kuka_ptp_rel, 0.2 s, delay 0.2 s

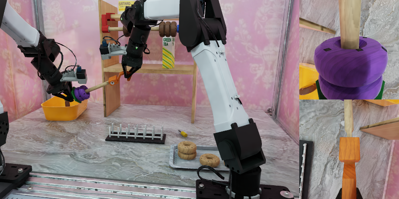R joints 42 118 120 -60 -2 -62, 381 40 217, 36 37 -86, 89 15 44, 13. L joints 3 91 62 -31 21 81, 385 266 121, 47 -33 -82, -88 -18 -43, 20. Camera -508 -185 358, 96 15 -25, 16 -99 0

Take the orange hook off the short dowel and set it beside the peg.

R: PTP_REL {A1 -0.33, A2 -0.99, A3 -0.81, A4 -0.21, A5 -0.15, A6 -0.28}
R: GRIP(0.0)
L: GRIP(7.7)
